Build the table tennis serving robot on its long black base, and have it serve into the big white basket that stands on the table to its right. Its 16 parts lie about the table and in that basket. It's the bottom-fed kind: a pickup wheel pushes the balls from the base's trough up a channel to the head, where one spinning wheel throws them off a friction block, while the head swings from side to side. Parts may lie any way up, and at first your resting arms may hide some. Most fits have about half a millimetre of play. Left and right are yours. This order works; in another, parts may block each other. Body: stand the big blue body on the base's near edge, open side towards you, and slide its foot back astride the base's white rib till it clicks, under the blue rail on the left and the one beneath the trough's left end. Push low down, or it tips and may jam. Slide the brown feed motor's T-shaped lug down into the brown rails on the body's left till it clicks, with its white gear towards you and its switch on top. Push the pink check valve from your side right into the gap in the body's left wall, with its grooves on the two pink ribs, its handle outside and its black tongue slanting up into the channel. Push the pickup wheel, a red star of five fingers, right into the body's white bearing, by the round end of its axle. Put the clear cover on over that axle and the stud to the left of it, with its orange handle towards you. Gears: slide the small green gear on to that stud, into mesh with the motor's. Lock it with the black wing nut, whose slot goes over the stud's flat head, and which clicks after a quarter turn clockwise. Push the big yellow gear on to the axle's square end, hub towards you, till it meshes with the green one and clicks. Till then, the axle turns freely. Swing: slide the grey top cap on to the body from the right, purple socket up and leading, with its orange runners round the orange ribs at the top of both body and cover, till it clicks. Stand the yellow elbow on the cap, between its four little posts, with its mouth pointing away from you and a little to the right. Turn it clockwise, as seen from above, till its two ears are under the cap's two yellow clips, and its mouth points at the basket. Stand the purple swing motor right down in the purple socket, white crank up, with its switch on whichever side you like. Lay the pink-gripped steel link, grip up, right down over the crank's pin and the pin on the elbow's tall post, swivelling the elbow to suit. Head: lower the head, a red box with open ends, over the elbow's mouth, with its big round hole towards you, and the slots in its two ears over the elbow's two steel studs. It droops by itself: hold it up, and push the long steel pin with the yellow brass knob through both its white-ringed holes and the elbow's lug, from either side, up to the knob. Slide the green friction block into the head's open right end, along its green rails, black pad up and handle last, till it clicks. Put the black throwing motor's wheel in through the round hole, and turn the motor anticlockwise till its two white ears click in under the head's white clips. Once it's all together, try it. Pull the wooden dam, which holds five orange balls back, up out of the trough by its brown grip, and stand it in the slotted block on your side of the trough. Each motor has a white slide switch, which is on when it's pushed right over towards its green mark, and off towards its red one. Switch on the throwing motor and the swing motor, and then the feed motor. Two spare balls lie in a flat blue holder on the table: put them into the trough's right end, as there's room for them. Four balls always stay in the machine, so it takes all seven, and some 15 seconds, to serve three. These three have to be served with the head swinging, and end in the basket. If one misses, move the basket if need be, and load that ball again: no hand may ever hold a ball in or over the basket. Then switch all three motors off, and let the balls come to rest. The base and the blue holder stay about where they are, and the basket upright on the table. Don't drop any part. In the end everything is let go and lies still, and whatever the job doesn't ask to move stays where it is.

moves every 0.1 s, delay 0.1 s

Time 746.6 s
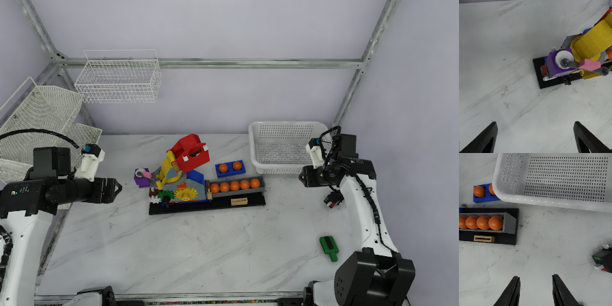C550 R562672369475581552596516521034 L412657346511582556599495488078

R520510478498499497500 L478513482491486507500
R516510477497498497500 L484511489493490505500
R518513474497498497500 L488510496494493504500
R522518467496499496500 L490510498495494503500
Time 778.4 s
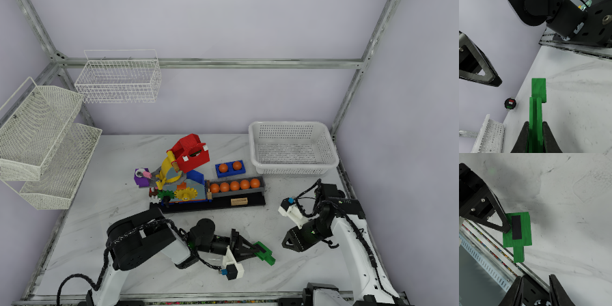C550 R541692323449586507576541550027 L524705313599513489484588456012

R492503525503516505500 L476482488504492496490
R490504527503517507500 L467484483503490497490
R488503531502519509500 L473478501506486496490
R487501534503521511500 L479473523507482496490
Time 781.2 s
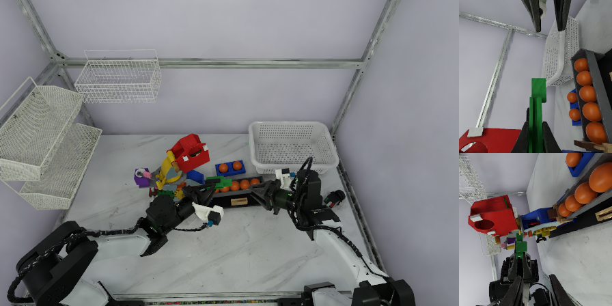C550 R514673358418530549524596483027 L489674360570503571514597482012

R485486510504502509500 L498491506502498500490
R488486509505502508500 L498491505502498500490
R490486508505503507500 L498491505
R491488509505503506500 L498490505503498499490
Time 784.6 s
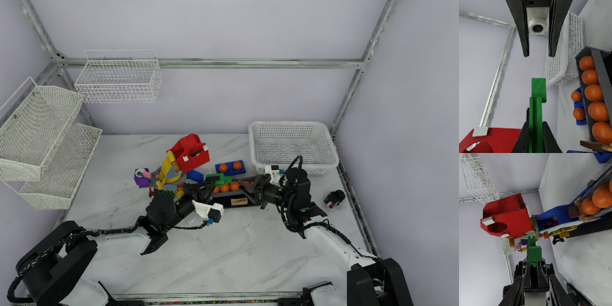C550 R507670362416520549513598482027 L489673362569501572515598484012

R500496501
R501496501
R501497501
R497498503
R495499504
R493500505
R493501506
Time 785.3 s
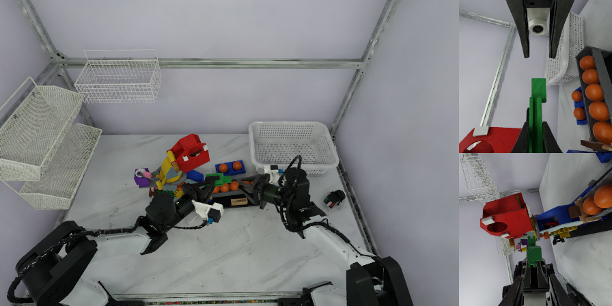C550 R506671362415520549514598483027 L489673362569501572515598484012

R493499507502502501500
R493498507503502501500
R495496506503502502500
R498494506503502502500
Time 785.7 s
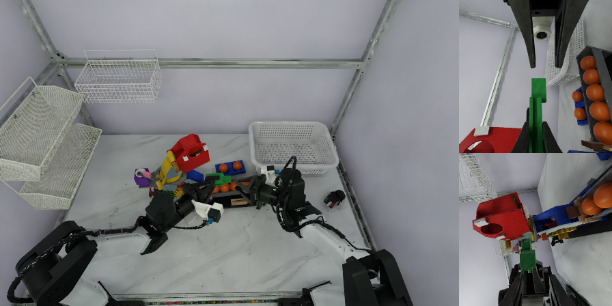C550 R503672363416521549514597482027 L489672362569501572515598485012

R500494505503502502500
R500495503502501501500
R500495503
R500496503
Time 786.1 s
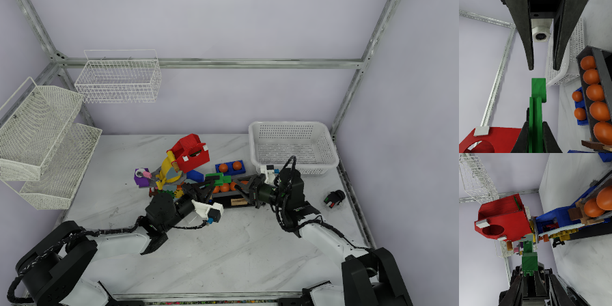C550 R503672363416520550513598483027 L489672362569501572515598485012

R500496503
R500496503
R500496503
R500496503
R500496502
R500495502
R500495502
R500495502
R500495502
R500495502
R500495502
R500495502
R500496502
R500496502
R500497501
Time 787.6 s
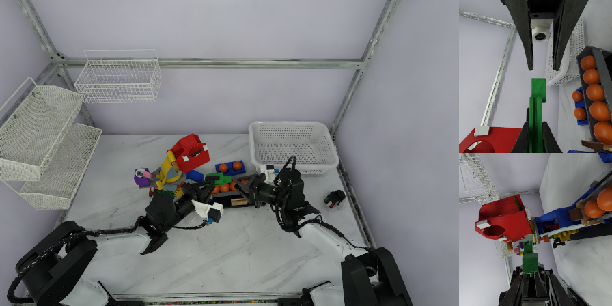C550 R503672364416520550513598483027 L489672362569501572515598485012

R500497501
R500497501
R500497501
R496498503
R492499506
R489500507
R489499506
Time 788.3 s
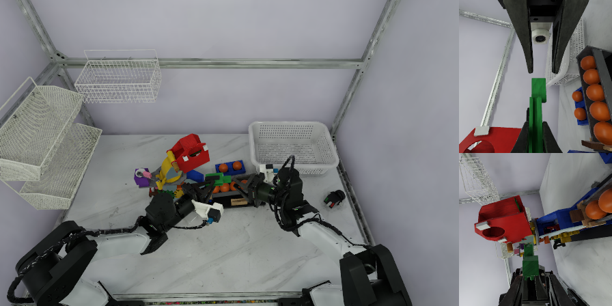C550 R502672365416520550513598483027 L489672362569501572515598485012

R491497506
R491497505 L502500498
R490498504 L503500497
R489499504 L503500497
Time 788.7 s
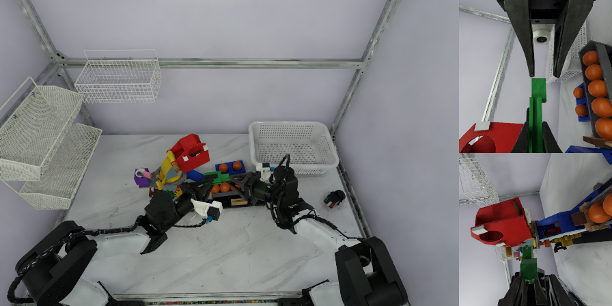C550 R500672367416520551513598483027 L487672364567501575515598485012

R490499502 L504500495
R492499500 L506500494500504500490
R494499498 L508500492500505500490
R495499497 L508500492500505500490
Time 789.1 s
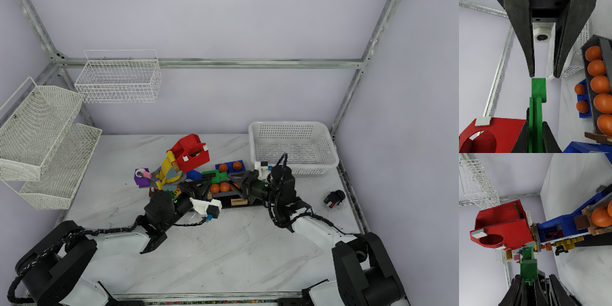C550 R498672368417519552513598484027 L486672365565501576516598486012

R495499497 L508500492500505500490
R495499497 L508500492500505500490
R495499497 L509500492500505500490
R495499497 L509500492500505500490
R495499497 L508500492500505500490
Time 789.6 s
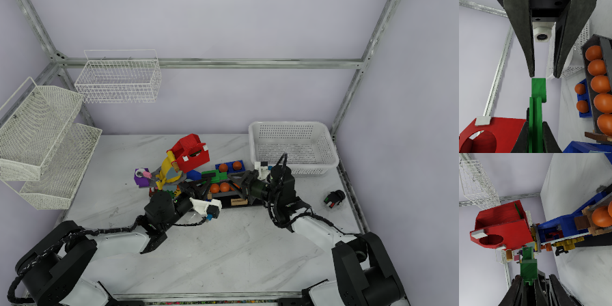C550 R498672368417519552513598484027 L486672365564501577516598486012

R496499497 L509500491500506500490
R498500498 L510500491500506500490
R498500498 L510500491500506500490
R499500498 L510500491500506500490
R499500498 L510500491500506500490
R499500498 L510500491500506500490
R499500498 L509500491500506500490
R499500498 L509500491500506500490
R499500498 L509500491500506500490
R499500498 L509500491500506500490
R499500498 L509500491500506500490
R499500498 L509500492500506500490
R499500498 L508500492500506500490
R499500498 L508500492500505500490
R499500498 L508500492500505500490
L508500492500506500490
L508500492500506500490
L508500492500505500490
R499500499500499501472 L508500492500505500490
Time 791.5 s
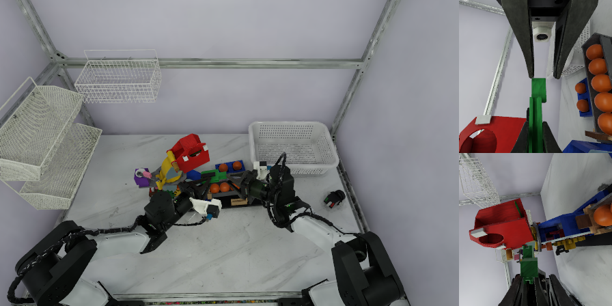C550 R498672368417519552513598484027 L486672365564501577516598486012

R499500499500499501472 L508500492500505500490
R499502499499500500489 L508497492501506499490
R500502500 L508497493501505499490
R500502500 L508497493501505499490
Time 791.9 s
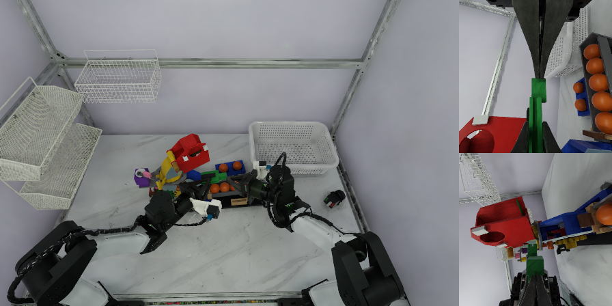C550 R497672368416518551512598485000 L486673365564502577515598485012

R500502500 L508497493501505499490
R500502500 L508497493501505499490
R500502500 L508497493501505499490
R500502500 L507497493501505499490
R500502500 L507497493501505499490
R500502500 L507497493501505499490
R500502500 L507497493501505499490
R500502500 L507497493501505499490
R500502500 L507497493501505499490
R500502500 L507497493501505499490
R500502500 L507497493501505499490
R500502500 L507497493501505499490
R500502500 L507497493501505499490
R500502500 L507497493501505499490
R500502500 L507497493501505499490
R500502500 L507497493501505499490
R500502500 L507497493501505499490
R500502500 L507497493501505499490
R500502500 L507497493501505499490
R504501498500501500528 L507497493501505499490
R508501496500501500528 L507497493501505499490
R510501495499501500519 L507496493501505499490
R510505496 L506492495502504498490
R511506496498502499512 L505493496502503498490
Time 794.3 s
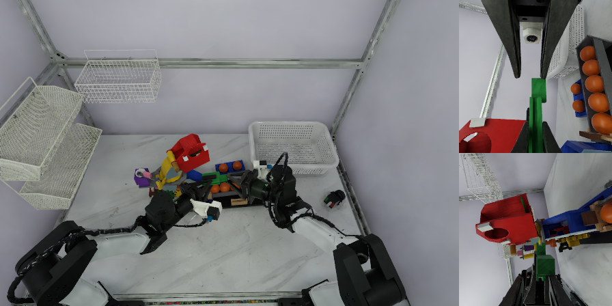C550 R498670367415517550511598486027 L487674364566503575514598484012

R513506496498503499512 L503494498501502499490
R514508495498503498507 L503494498
R515510496497503498500 L501494500
R513510498497504498500 L499494502
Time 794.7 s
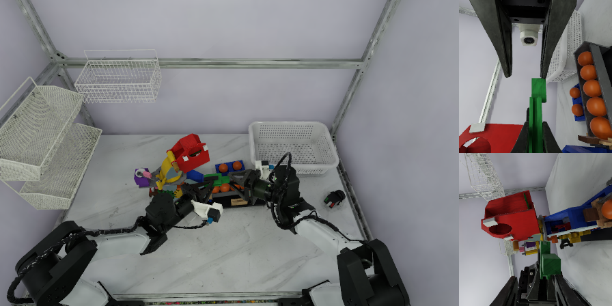C550 R499668365414515548510599487039 L488674362568503573514598483012

R511511500498504497500 L498494503
R510511502498505497500 L496495505
R509511502498505497500 L496495505501497499490
R509511502498505497500 L496495505501497499490
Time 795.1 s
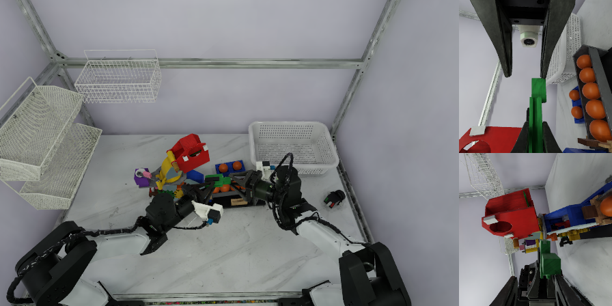C550 R500668364414516548510599486039 L489674362569503572513598483012

R509511503498505497500 L496495505501497499490
R509511503498505497500 L496495505501497499490
R509511503498505497500 L496494505501497499490
R509511503498505497500 L496495505501497499490
R509511503498505497500 L496495505501497499490
R509511503498505497500 L496495505501497499490
R509511503498505498500 L496495505501497499490
R508510504498505498500 L495495506501497499490
R506510504498504498500 L494495507501496499490
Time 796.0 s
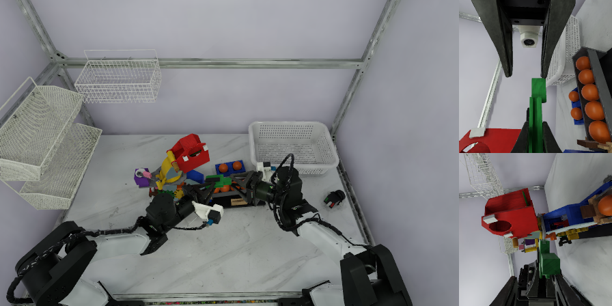C550 R501669363414516549511598486039 L489674361570503571513598483012

R505507504499503498500 L494494507501496498490
R505507504499503498500 L494494507501496498490
R505507504499503498500 L494494507501496498490
R505507504499503499500 L494494507501496498490
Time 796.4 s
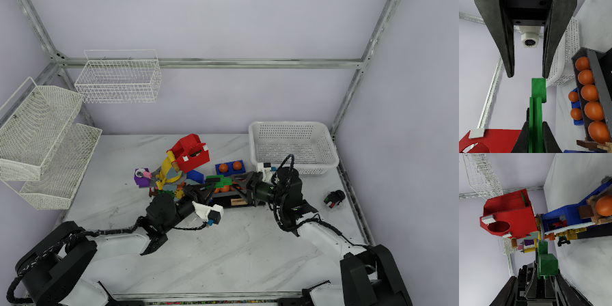C550 R501669363414516549511598486039 L489674361570503571513598483012

R505507504498503499500 L494494507501496498490
R505507504498503499500 L494495507501496498490
R505506505499503499500 L494495507501496499490
R505506505499504499500 L494495507501496499490
R505506505499504499500 L494495507501496499490
R505506505499503499500 L494495507501496499490
R504505504499503499500 L494495507501496499490
R504505504499503499500 L493498507500495499490
R504504504499503499500 L491509510497493502490
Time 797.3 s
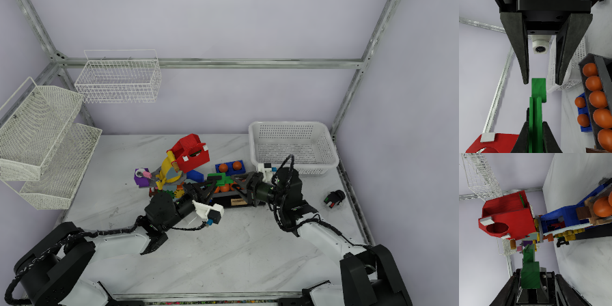C550 R501670364415517549511598486039 L491669360572497569516598487012

R504504504 L491514509496493503490
R504504504 L491514509496494503490
R504504504499503499500 L491515509496494503490
R504504504 L491514509496494503490
R504504503 L491514509496494503490
R503504503 L491514509496493503490
R503504503 L491515509496493503490
R503504503 L491514509496493503490
R503504503 L491514509496494503490
R503504503 L491514509496494503490
R503504503 L491514509496494503490
R503504502 L491514509496494503490
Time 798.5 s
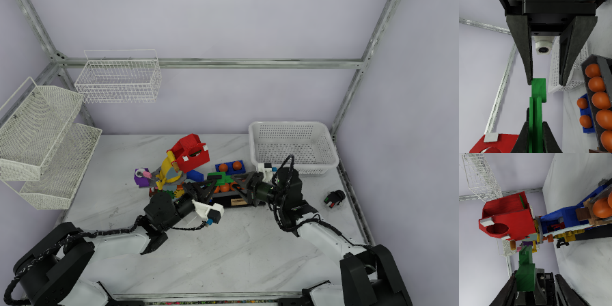C550 R501670364415517550512598486039 L491669360572497569516598487012

R502503501 L491514509496493503490
R502503501 L493514507496494502490
R501502500 L493513507497494502490
R501502500 L492513508497494502490
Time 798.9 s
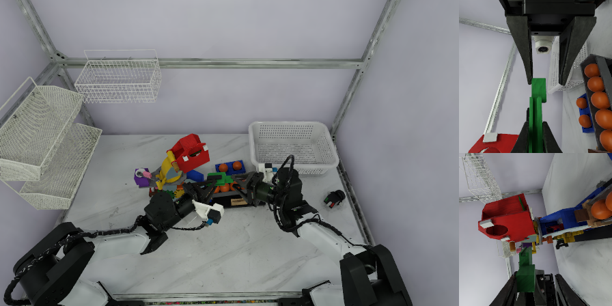C550 R502670364416518551512598485039 L491669360572498569516598487012

R500502500 L491513509497494502490
R501502500 L492513508497494502490
R501502500 L492513508497494502490
R501502500 L493513507497494502490
R500502500 L492513508497494502490
R500502500 L492513508497494502490
R500502500 L492513508497494502490
R501502500 L492513508497494502490
R501502500 L492513508497494502490
L492513508497494502490
R500502499 L492513508497494502490
R500502499 L492513508497494502490
R500502499 L493513507497495502490
R500502499 L494512507497495502490
L495511505497496502490
L495510504497497502490
L495510504497497502490
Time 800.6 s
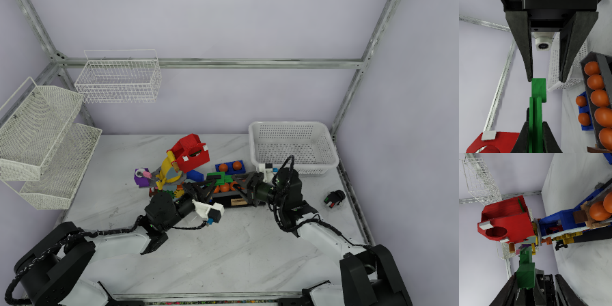C550 R502671365416518552512598485039 L490670361571498570516598486012

L495510504497497502490
L495510504497497502490
L495510504497497502490
L495510504498497502490
L496509503498498502490
L497508502
L498507502
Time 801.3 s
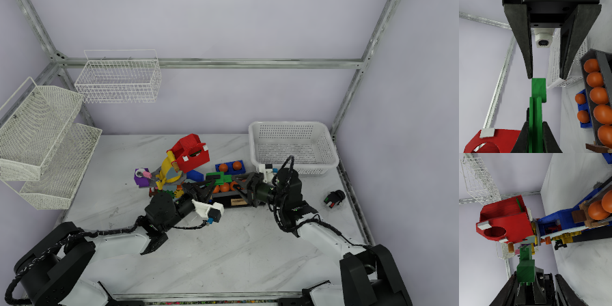C550 R502671364416519552512598484039 L490670362570499572516598486012

L498507502
L498507502
L498507502
L498507501
L499507501
R500498501 L501507499
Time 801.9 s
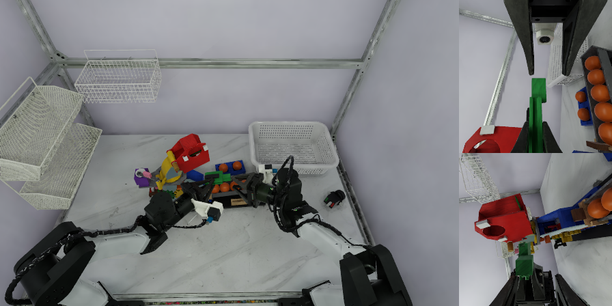C550 R502672364416519550512598484039 L488670363568499573516598486012

R500497502 L503507497
R500497502 L504507496
R500497502 L504507496
R500497502 L503506497
R500497502 L503505497
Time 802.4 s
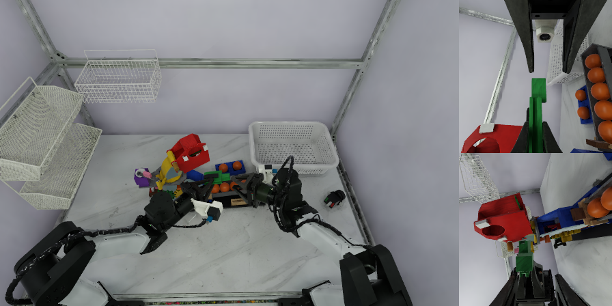C550 R502672364416519551512598484039 L488671363568500573516598486012

R500497502 L503505496
R501497502 L504505496
R501497502 L503505497
R501497502 L503505497
R500497502 L503505497
R500497502 L503505496
R500497502 L504505496
R501497502 L504505496
R501497502 L503505497
R500497502 L504505496
R500497502 L504505497
R500497502 L504505497
R500497502 L503505497
R500497502 L503505497
R500497502 L503505496
R500497502 L503505496
R500498502 L503505496
R500497501 L504504497
R500498501 L504504497
R500498501 L504504497
R500498501 L504504497
R499495503501498500500 L503503497
R497492506501497499500 L503503497
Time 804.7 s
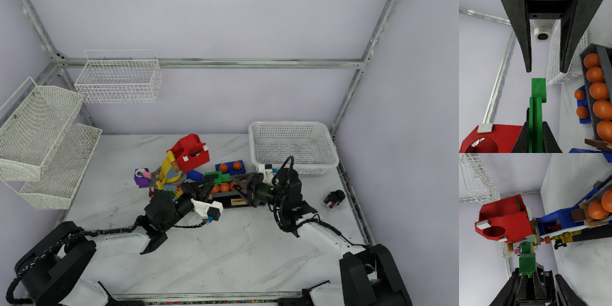C550 R502672364416519551512598484039 L488671363568500573516598485012

R497491505501497499500 L502502497
R498491503501497499500 L502502497
R499496499 L502502497
R499499498 L502502497
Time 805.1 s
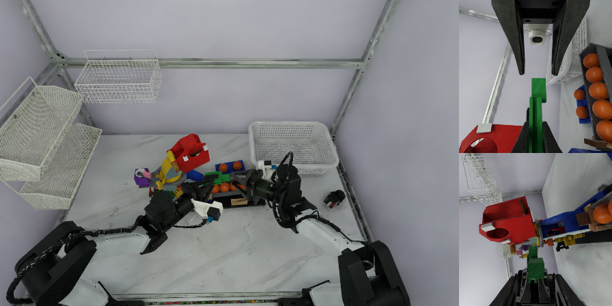C550 R501670366416518551513598486039 L488672363568500573516598485012

R499498498 L502502498
R499498498 L502501498
R499497498 L502501498
R499497498 L502501498
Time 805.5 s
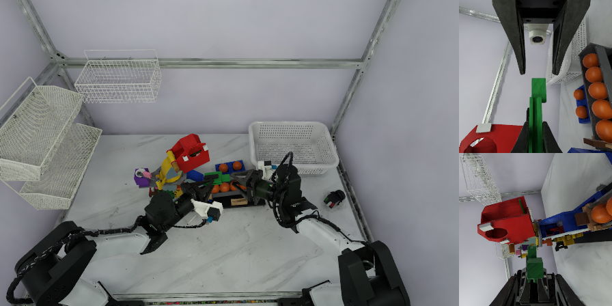C550 R501670366416519550514598486039 L488672363568500573516598485012

R499497498 L501501499
R499497498
R499497498 L501501499
R499497498 L502501498
R499497499 L502501498
R499497499 L502501498
R499498499 L502501498
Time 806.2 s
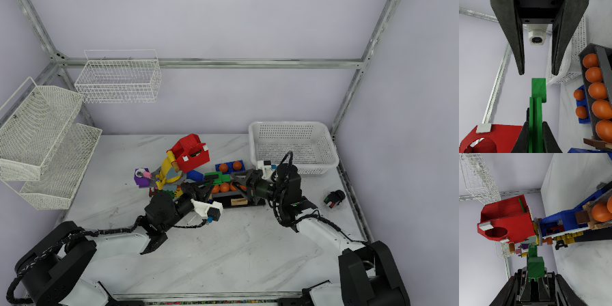C550 R501670366415519549514598485039 L488672363568500573516598485012

L501501499
hold
hold
L501501499
L501501499
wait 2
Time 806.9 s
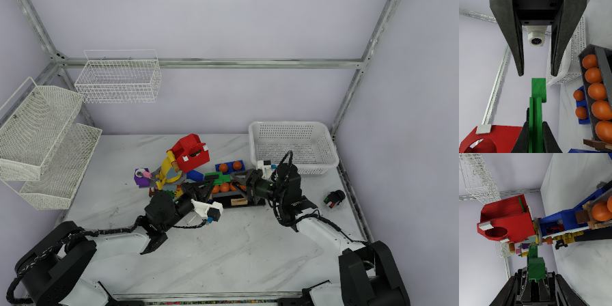C550 R501669366415520549514598485039 L488672362569500573515598485012

hold
R497500502
R494502503
R495502504
R493504505
R492504506
R492502506501502501500
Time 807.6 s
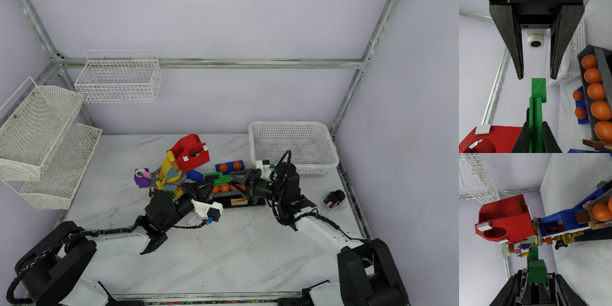C550 R499670366415520548515598484039 L488672362569501573515598485012

R492502507501503501500
R492501508501503501500
R492501508500503502500
R495500507500503502500
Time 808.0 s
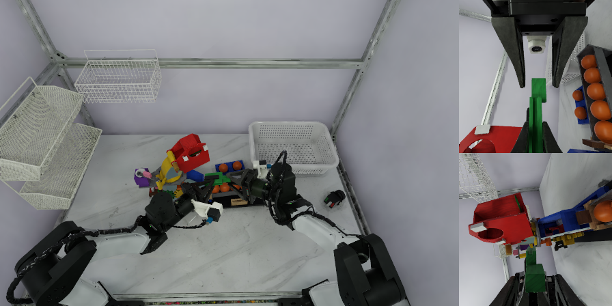C550 R497671367415521548515598485039 L488672362569501573515598485012

R497498506501503502500
R498497505501502502500
R498498504
R498499504
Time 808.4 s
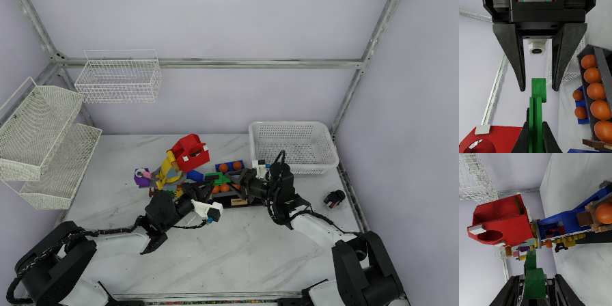C550 R497672368415520549515598485039 L488672362569501573515598485012

R498499504
R499499504
R499499504
R498499504
R498499503
R498499503
R499499503
R499499503
R499499503
R499499503
R499499503
R499500503
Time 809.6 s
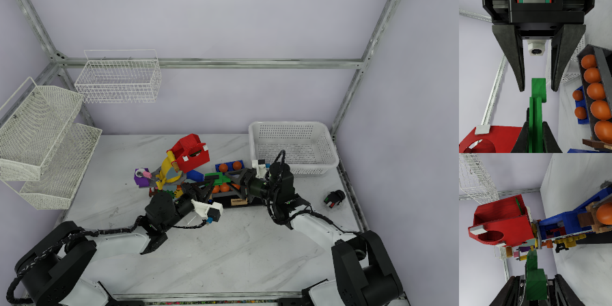C550 R497671368415520549514598485039 L488672362569501573515598485012

R499500502
hold
hold
hold
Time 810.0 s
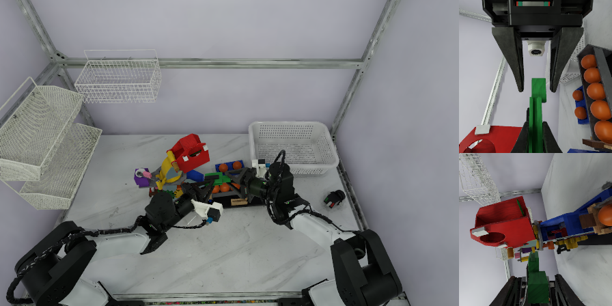C550 R496671369415519549513598485039 L488672362569501573515598485012

R499501500500501500460
R499501500500501500460
R500500500500501500483
R500500500500500500483
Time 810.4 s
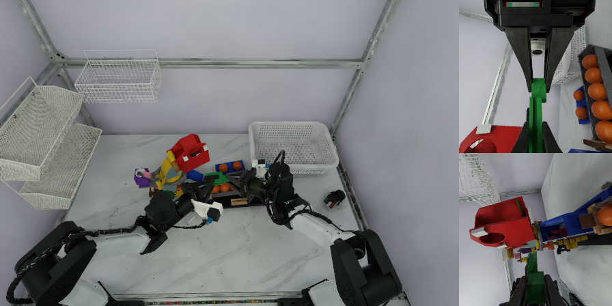C550 R496671369415519550513598485017 L488672363569500573515598485012

R500500500500500500483
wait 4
L501501500500500500514
L501501500500500500510
L500501500500500500508
hold
hold
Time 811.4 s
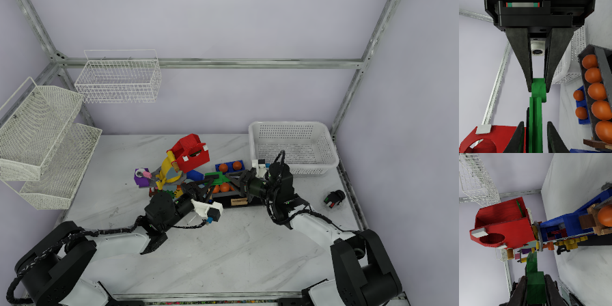C550 R496671369416519550513598485017 L488672362569500573515598485022

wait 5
L495498496
L489495493501499499500
L484494487
L482491484
L484491487
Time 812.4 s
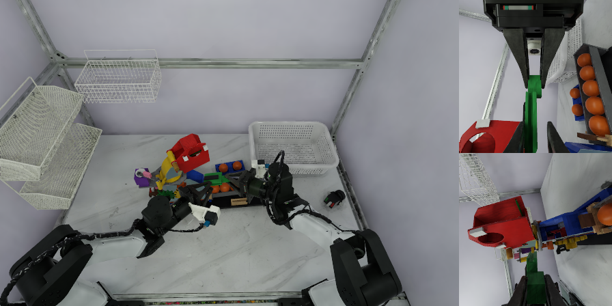C550 R496672368415519550513598484017 L486673359569501573515598484022

L487492490
L490494491500500499500
L491497492
L491497493
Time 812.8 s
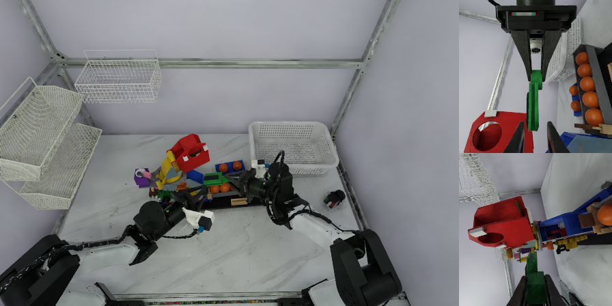C550 R496672368415519550513598484017 L482672355569501573515598485022

L491497493
L492497493500500500500
L492496493
L494494496
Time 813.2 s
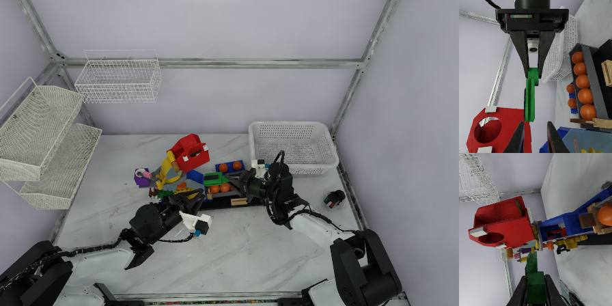C550 R496671369415519550513598485017 L480673353569501572514598484022

L496496499
L497496500
L497496500
L497496501
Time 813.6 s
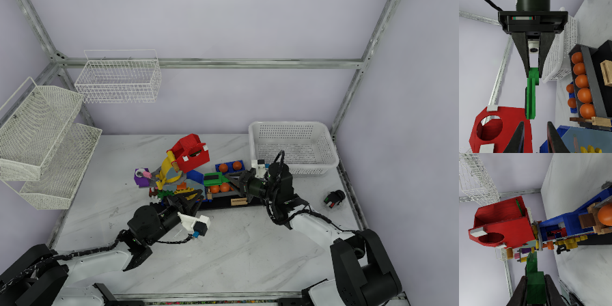C550 R496671369415519550513598485017 L480673352569502572514598484022

L497495501
L497495501
L498495500
L498495500
L497495500
L497495500
L498495500
L497495500
R500478503501498499490 L497495500
R499457507501497497490 L498495500
R500438504501495496490 L497495501
R504434496501494495490 L497495500
R508444484498492493490 L498495500
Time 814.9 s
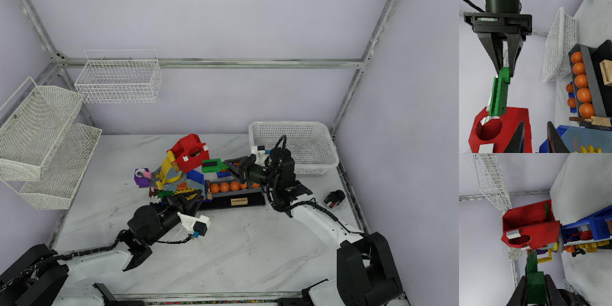C550 R495654373415516550513599490017 L480673352569502572514598484022

R509454478495491492490 L498495500
R509463487494487490490 L498495500
R509467497495484489490 L497495500
R508486514496481490490 L498495500
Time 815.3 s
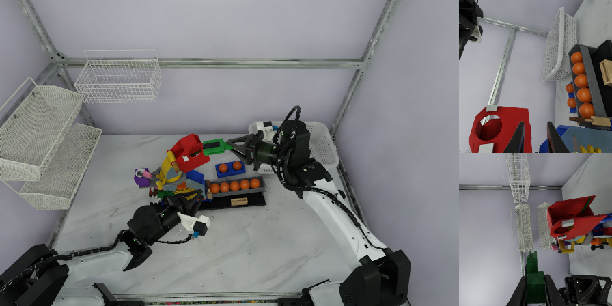C550 R499626372411516544517599499017 L480673352569502572514598484022

R506511525495480491490 L498495500
R504528527493479492490 L498496501
R505534526494480496490 L498496501
R507530523497481499490 L498496501
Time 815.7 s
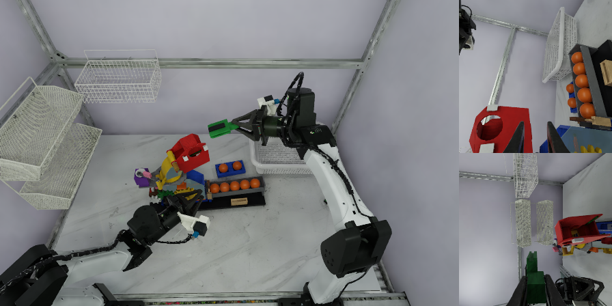C550 R501625384408521533523597503017 L480673352569502572514598484022

R508527519498483502490 L498496501
R506531518499486503490 L498496501
R503538515498488503490 L498496501
R501542514497489503490 L498496500
